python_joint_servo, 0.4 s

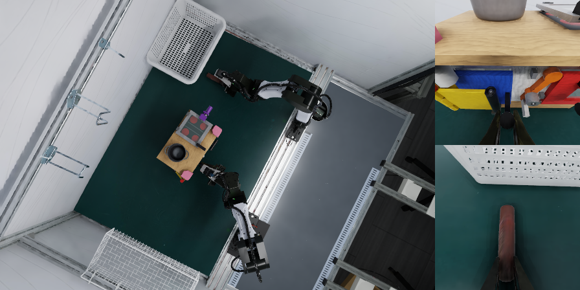R joints 1 106 43 18 1 0, 435 -299 18, 73 0 -69, 0 -100 0, 16. L joints -48 86 28 31 -38 -19, 324 103 116, 93 -10 -34, -11 -99 -1, 16. Camera 286 43 1378, 2 -4 -100, -89 -46 0
right.servo_j([0.014, 1.847, 0.758, 0.316, 0.009, -0.004])
right.gripper.move(0.016)
left.servo_j([-0.832, 1.493, 0.493, 0.534, -0.665, -0.335])
left.gripper.move(0.016)

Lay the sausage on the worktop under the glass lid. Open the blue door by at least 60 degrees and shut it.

right.servo_j([0.016, 1.697, 0.840, 0.061, 0.009, -0.001])
right.gripper.move(0.000)
left.servo_j([-0.827, 1.375, 0.391, 0.515, -0.646, -0.329])
left.gripper.move(0.000)
